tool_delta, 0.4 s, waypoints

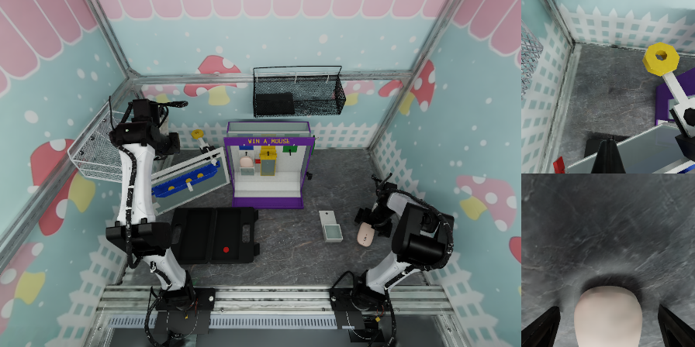R 450 864 387, 1 100 2, 86 1 -51, 88. L -319 538 545, -8 78 61, 99 1 12, 0. Camera 881, 0 78 62, 100 1 0

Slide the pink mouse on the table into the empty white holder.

R499500500500500499460 L500500500500500500500
